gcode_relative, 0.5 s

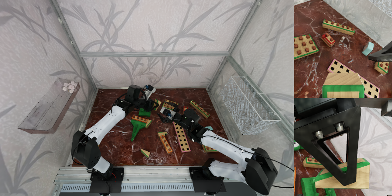R 306 -37 280, 70 71 -10, 62 -52 59, 84. L 339 0 282, 30 -84 -45, -78 -49 40, 31. Camera -116 56 886, 64 0 -77, -1 -100 -1

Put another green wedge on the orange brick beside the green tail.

T1 G91 G1 X22.8 Y23.7 Z-4.0 A0.0 B0.1 C0.1 S83.1
T2 G91 G1 X0.0 Y0.0 Z0.0 A0.0 B0.0 C0.0 S0.0
